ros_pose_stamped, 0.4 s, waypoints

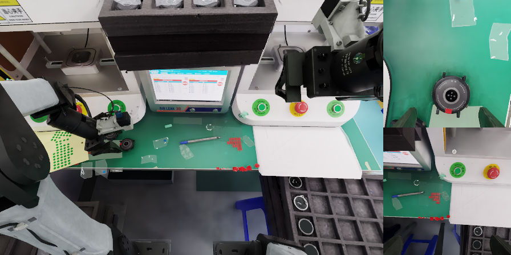R 277 -196 313, 48 2 -88, 5 -100 0, 92. L 306 238 33, 8 -46 -88, -98 -21 2, 67. Camera 55 4 548, 51 0 -86, 1 -100 0
right_pose: {position: {x: 0.2771, y: -0.1961, z: 0.3126}, orientation: {x: -0.969, y: -0.022, z: -0.245, w: 0.007}}
right_gripper: {position: 0.0922}
left_pose: {position: {x: 0.3061, y: 0.2377, z: 0.0330}, orientation: {x: 0.756, y: -0.608, z: 0.180, w: 0.159}}
left_gripper: {position: 0.0670}

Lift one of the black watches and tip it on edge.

right_pose: {position: {x: 0.2762, y: -0.1954, z: 0.3061}, orientation: {x: -0.968, y: 0.022, z: -0.245, w: 0.040}}
right_gripper: {position: 0.0772}
left_pose: {position: {x: 0.3051, y: 0.2205, z: 0.0175}, orientation: {x: 0.754, y: -0.608, z: 0.186, w: 0.164}}
left_gripper: {position: 0.0659}
